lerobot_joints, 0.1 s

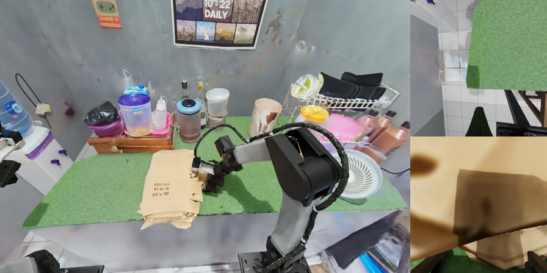R joints 19 104 53 -21 -27 -54, 310 -122 14, 11 53 -84, 98 -21 0, 88. L joints 32 67 69 -71 3 35, 214 437 215, 34 16 -93, -2 -98 -18, 0. Camera -83 -65 637, 73 -8 -67, -8 -100 4
{"right_j1.pos": 19.2, "right_j2.pos": 104.0, "right_j3.pos": 52.9, "right_j4.pos": -20.5, "right_j5.pos": -27.4, "right_j6.pos": -54.4, "right_grip.pos": 95, "left_j1.pos": 32.4, "left_j2.pos": 66.9, "left_j3.pos": 69.5, "left_j4.pos": -70.6, "left_j5.pos": 2.8, "left_j6.pos": 35.0, "left_grip.pos": 0}

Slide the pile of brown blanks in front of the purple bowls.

{"right_j1.pos": 24.5, "right_j2.pos": 107.1, "right_j3.pos": 55.2, "right_j4.pos": -16.7, "right_j5.pos": -26.6, "right_j6.pos": -48.9, "right_grip.pos": 95, "left_j1.pos": 32.4, "left_j2.pos": 66.9, "left_j3.pos": 69.5, "left_j4.pos": -70.6, "left_j5.pos": 2.8, "left_j6.pos": 35.0, "left_grip.pos": 0}
